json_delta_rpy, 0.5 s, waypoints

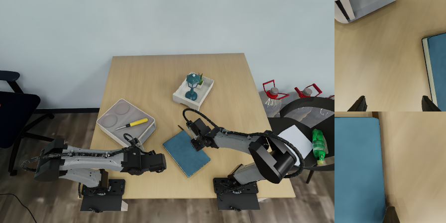R 222 -153 18, 36 13 -92, 54 -84 9, 0. L 98 88 93, 44 -11 -89, 38 -87 30, 64. Camera -195 -15 930, 56 2 -83, -1 -100 -3

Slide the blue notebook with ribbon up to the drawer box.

{"right": {"position": {"x": -5.3, "y": 2.9, "z": -2.0}, "rotation": {"roll": 1.0, "pitch": 1.4, "yaw": 0.4}}, "left": {"position": {"x": 0.1, "y": 0.2, "z": -0.2}, "rotation": {"roll": 0.1, "pitch": -0.1, "yaw": 0.0}}}
